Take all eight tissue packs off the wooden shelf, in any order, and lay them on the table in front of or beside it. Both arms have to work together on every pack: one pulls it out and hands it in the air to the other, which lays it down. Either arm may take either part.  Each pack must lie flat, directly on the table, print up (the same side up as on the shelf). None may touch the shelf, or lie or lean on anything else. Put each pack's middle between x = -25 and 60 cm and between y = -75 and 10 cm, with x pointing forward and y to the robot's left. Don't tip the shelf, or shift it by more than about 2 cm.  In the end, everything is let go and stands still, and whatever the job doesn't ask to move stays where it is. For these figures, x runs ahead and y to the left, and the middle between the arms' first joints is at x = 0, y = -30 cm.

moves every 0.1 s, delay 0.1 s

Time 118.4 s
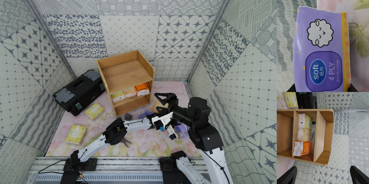C552 R523620328429523567484403516089 L578708335590544502457590498054

R500505501 L504517494500502501528
R500504501 L499517493500502503523
R500504501 L498517493499502503500
R500504501 L490513493500502504500
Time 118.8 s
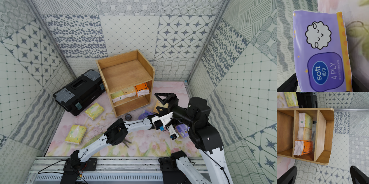C552 R523620328430523567483403516089 L579709336591542502458591499081

R500504501 L481512493499502506500
R500504501 L473502493499502508510
R500504501 L469485495500501508510
R500503501 L474466496500501505506
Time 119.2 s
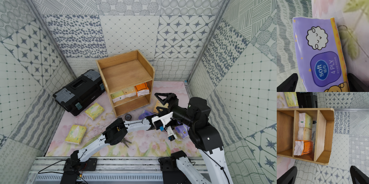C552 R523620328430523567483403516089 L575711334589546501454589499087

R500504501 L480448498500501501500
R500503501 L487441501
R500503501 L489444501501501497500
R500503501 L491464499
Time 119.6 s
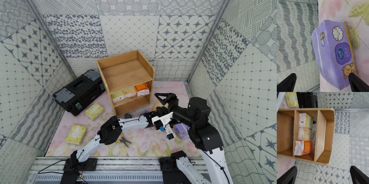C552 R523621328430523567483403516089 L571699333588548501452588499090

R500503501 L494479498
R500503501 L495487498
R500503501 L496488498
R500503501 L497486498
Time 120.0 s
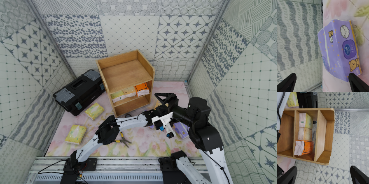C552 R523621328430524567483403516089 L570695333588548501452588499090

R500502501 L497486499
R500502501 L497486499
R500502501 L497485499
R500502501 L497485499
R499502501 L497485499
R499502501 L497485499
R500502502 L497485499
R500502501 L497485499
R500502501 L487483498500500498500
R499502501 L476481497500498497500
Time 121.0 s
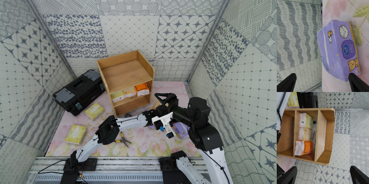C552 R523621328430524567483403517089 L569695333588548501452588499090

R499502501 L453477494500494495500
R500502501 L438474494501491493500
R500502502 L425471495502487491500
R500502501 L422465499503484489500
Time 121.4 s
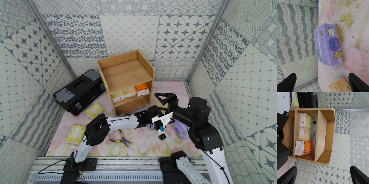C552 R523621328430524567483403517089 L555693330587550503450587496090

R499502501 L420464500504483488500
R499502501 L420466500504482488500
R494510509500503500460 L419470500504482489500
R488518516501505501460 L417473499503482490500
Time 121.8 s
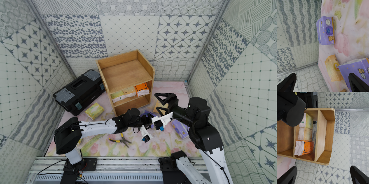C552 R523621328430524567483403517081 L524682327589542519458591491090

R475536533503510503460 L416476499502482491500
R468544547506516506460 L415479498502482492500
R463544560511521510460 L414483496501483494500
R463536569515526513475 L413490494500483496500
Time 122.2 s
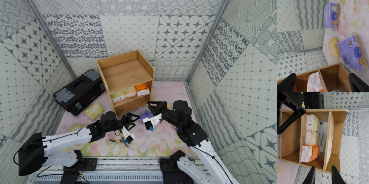C552 R513639335432528568481404520015 L495670326588530536471595491090

R465524572519527516494 L416497493498484499500
R466513568523527519500 L420504492496486501500
R475497555523523520500 L439513492493491503500
R483479540523518521500 L457522490491495504500
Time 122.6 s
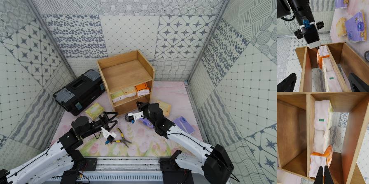C552 R498664356447525581483403519000 L466658325581517556483598494090

R495473523516512516500 L482528490490501505500
R501480510509508510500 L496530492490503506500
R503485503505504506500 L503525495492504505500
R501490501503502505500 L503520497494503503500
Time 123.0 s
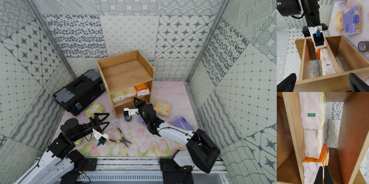C552 R495663363456511589493401509000 L458660324579520558482598490090

R500492500502501504500 L503516498496502502500
R500492500502501504500 L503515499496502502500
R499493500502501504500 L502514500496501502500
R499493499502501504500 L502514500497501502500
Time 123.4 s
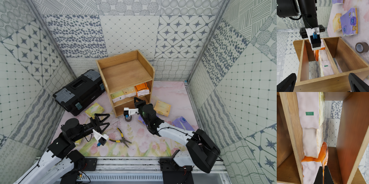C552 R496662364457510589493401508000 L458661323579522557481598489090

R499493499502501504500 L502514500497501502500
R499493499502500504500 L502513500497501502500
R499493499502500504500 L502513500497501502500
R499494499502500504500 L502513500497501502500
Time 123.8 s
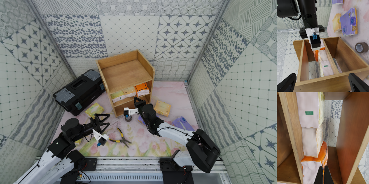C552 R496662364457510590493401508000 L458661323579522557481598489090

R499494499502500504500 L502513500497501502500
R499494499501500504500 L502513500497501502500
R499495499501500503500 L502512500497501502500
R499495499501500503500 L502509500
R499495499501500503500 L502505500
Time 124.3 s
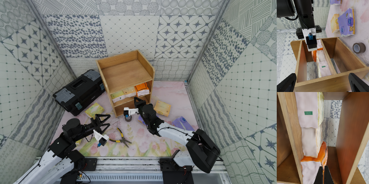C552 R496662364457510590494401508000 L458663323579524556480597487090

R499495499501500503500 L501502500
R499495499501500503500 L501502500
R499495499501500503500 L501502500
R499495499501500503500 L501502500
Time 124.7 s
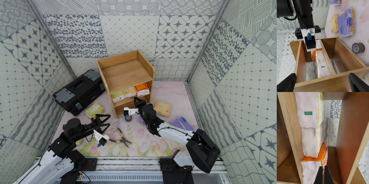C552 R496662364457510590494400508000 L458663323579524556480597487090

R499496500 L501502500
R500497500 L501502500
R500498500 L501502500
L501502500
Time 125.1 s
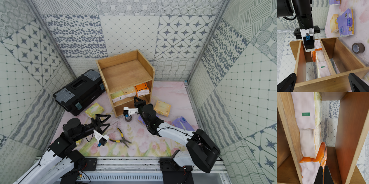C552 R495661363457508590496400507000 L458663323579524556480597486090

L501502500
hold
hold
hold
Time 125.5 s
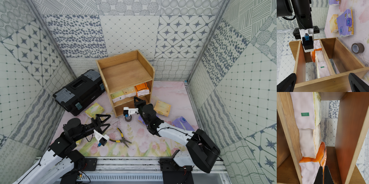C552 R495661363457508590497400507000 L458664323579525556479597486090

hold
hold
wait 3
R494500514
R488500527
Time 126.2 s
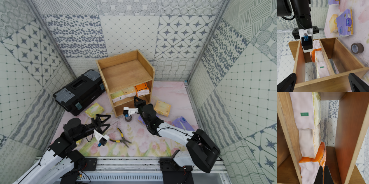C552 R495661364457508590497400507000 L458664323579525556479597486090

R477498551
R471494567
R472492565
R476493554502498501500
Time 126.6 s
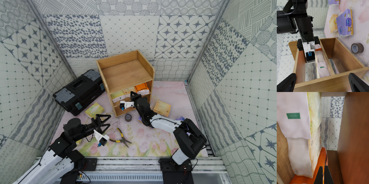C552 R489662376459509591496400509000 L458664323579525556479597486090

R485508529495497497500
R492522514488497492500
R500539502480497487500
R503551498474498484500
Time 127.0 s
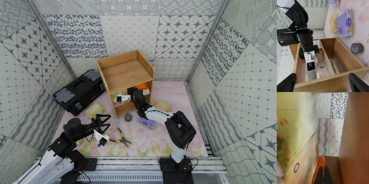C552 R484662389459510590496401509000 L458664323579525556479597486090

R508546491478499487500
R511536485483499490500
R518532472487499492500
R523532461488499492500
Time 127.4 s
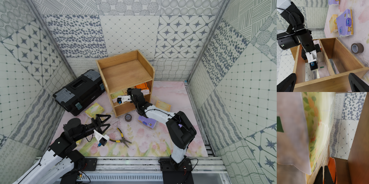C552 R484668388460525588488403522000 L458664323579525556479597486090

R527532456489499492500
R524531454490499492500
R520531461490499492500
R517531468490499491500
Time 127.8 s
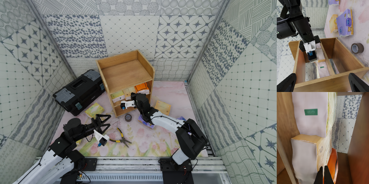C552 R491667375459527587488404524000 L458664323579525556479597486090

R509510484495500496500
R503489494500500500500
R501479499502500501500
R500469500503500502500
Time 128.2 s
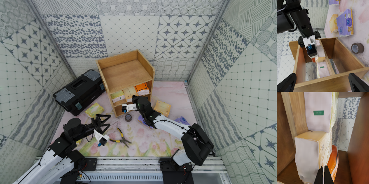C552 R493667371459528587487404525000 L458664323579525556479597486090

R507471485503500502500
R516476468
R523488454
R527500450
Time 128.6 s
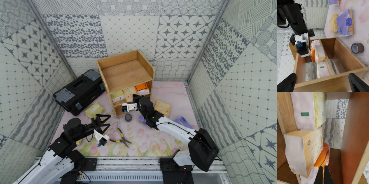C552 R495659365457522588491402520000 L458664323579525556479597486090

R518512469497503498540
R510520487498505498540
R501527502500508499540
R498530506502511501540
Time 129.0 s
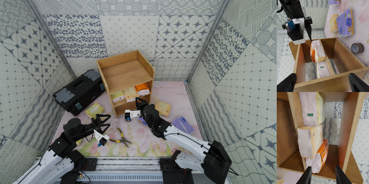C552 R499659355458521588492402519041 L458664323579525556479597486090

R495524508506512504540
R496515508509513507528
R499505508510512509511
R501499507509511509500
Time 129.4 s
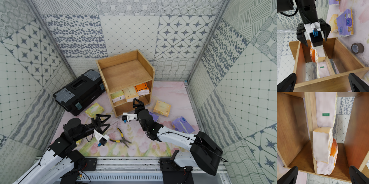C552 R496670356466519592492402517088 L458664323579525556479597486090

R503500505505508505500
R505507503501505499500
R505509501499503497500
R504509501498502497500
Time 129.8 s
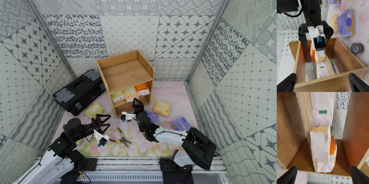C552 R496670357472513595498401513090 L458664323579525556479597486090

R502509500498501497500
R502509500498501497500
R501508500498501497500
R501509500498500497500
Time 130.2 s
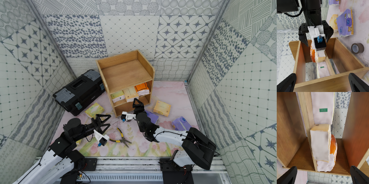C552 R497670358473513595498401513090 L458664323579525556479597486090

R501509500498500497500
R501509500498500497500
R501508500498500497500
R501509500498500497500
R501509500498500497500
R501509500498500497500
R501509500498500497500
R503497501501495498460
R506485502504490499460
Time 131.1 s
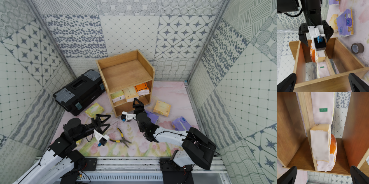C552 R497671357473513595497401513082 L458664323579525556479597486090

R508473502507485500460
R508460502510483503460
R501469498508485502460
R495484496505488500475
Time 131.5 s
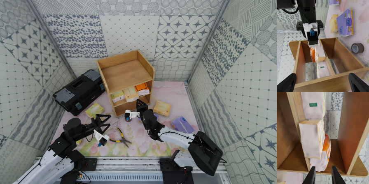C552 R501664359465507593499400507015 L458664323579525556479597486090

R493495495502492498494
R495497497501494498500
R497496497501496499500
R499496498501497499500
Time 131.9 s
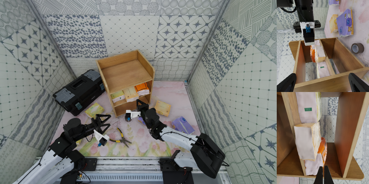C552 R500662359459506591499400505000 L458664323579525556479597486090

R499496498
R500496499
R500496499
R500496499
R500496498
R500496499
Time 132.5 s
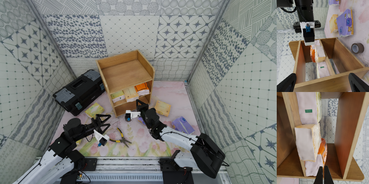C552 R499662359458506591498400506000 L458664323579525556479597486090

R500496499
R500496499
R500496499
R500496499
R501496499
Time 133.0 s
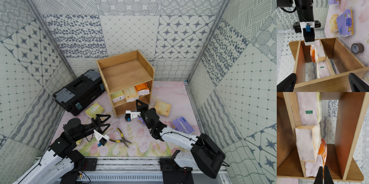C552 R499662358457506590498400505000 L458664323579525556479597486090

R501497500
hold
hold
hold
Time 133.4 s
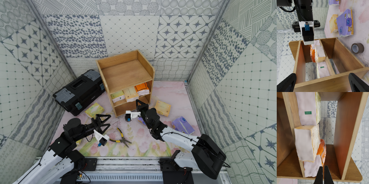C552 R499661358456505590498400505000 L458664323579525556479597486090

R496499512
R490498523
R480497542
R472494555
R473491552500499501500
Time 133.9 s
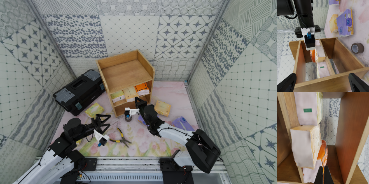C552 R497662364457507590496400506000 L458664323579525556479597486090

R476490544
R485505523493498497500
R491525511485499492500
R498549499476499486500
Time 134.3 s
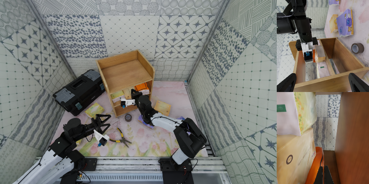C552 R491659379458507590497400506000 L458664323579525556479597486090

R503563494471500483500
R506554489476500486500
R509542485482501490500
R513540477485500491500
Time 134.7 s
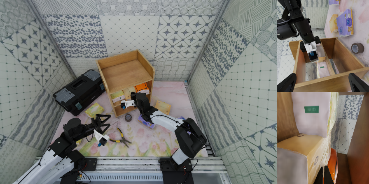C552 R490668378459527587486404523000 L458664323579525556479597486090

R516539470487500491500
R516539470488501492500
R514539474488501492500
R504514486495501498500
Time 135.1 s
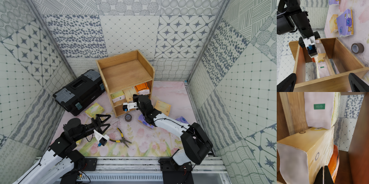C552 R494668373459530586485404525000 L458664323579525556479597486090

R498488496501501503500
R496477500503501504500
R496466501504501506500
R503468485504501505500
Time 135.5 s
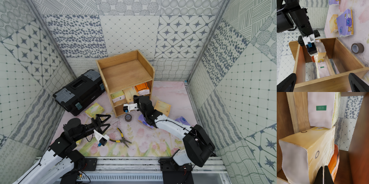C552 R495668371459530586485405526000 L458664323579525556479597486090

R512475469503501505500
R519487455502501503500
R523500451
R515512469498504500540
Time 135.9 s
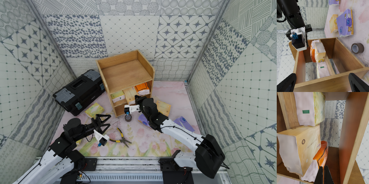C552 R497657364456522587489403520000 L458664323579525556479597486090

R507518487498506500540
R500525502500510501540
R496528507503512503540
R493524508507514506540
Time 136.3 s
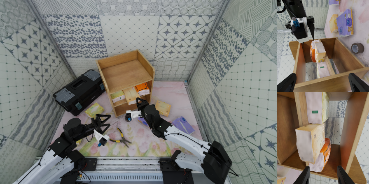C552 R500662355459523588489403520053 L458664323579525556479597486090

R494516510510515509528
R497504509511514511510
R500496508511513512500
R503498504506509508500
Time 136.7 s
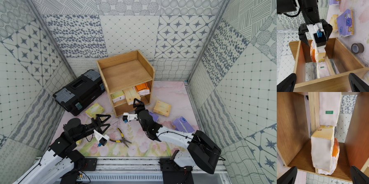C552 R497671357468518593491402516089 L458664323579525556479597486090

R504505502501506503500
R503507500499504501500
R502508500499503500500
R501508499499503500500
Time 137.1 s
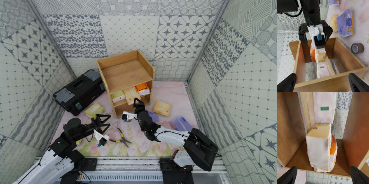C552 R498670358471514595495401513089 L458664323579525556479597486090

R501508499
R500508499
R500508499
R500508499
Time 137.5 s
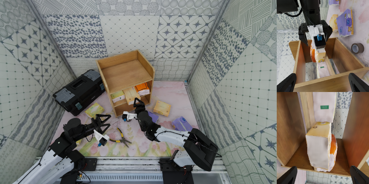C552 R498670358472514595495401513089 L458664323579525556479597486090

R500508499
R500508499
R500508499
R499506499
R499502500
R500499500
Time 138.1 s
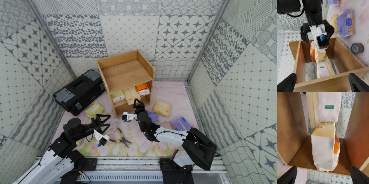C552 R498673358473515595494401514089 L458664323579525556479597486090

hold
hold
R497499506500499501500 L495500494504504494500
R495499512500498501500 L491499488507507489500
R490499523500495501500 L501499492507508489500
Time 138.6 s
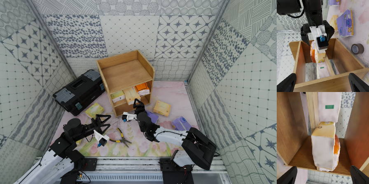C552 R498673358474516595494401515089 L458666323580524555481597486090

R485495532500493502500 L518492497507509490500
R483489533502492503500 L522487500506508493500
R482486527502491503500 L513491502504504495500
R485487515503492502460 L502489503504500496500
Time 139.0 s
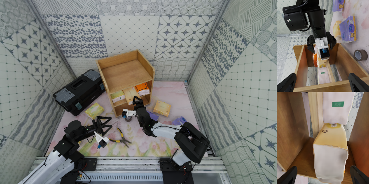C552 R496676367472518594493402517089 L461667322585515550487599491090

R489488508503494501460 L499489502504499497500
R492489504502495501460 L499493501
R494492504501496500460 L499495501
R495494503501497499460 L499496501
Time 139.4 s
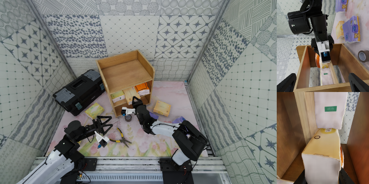C552 R494674369468516593495401515044 L461665322586512550489599494090

R496492504501498500462 L499496501
R501486495501498500462 L499496501
R505481485501498500462 L499497501
R514478469 L499497501
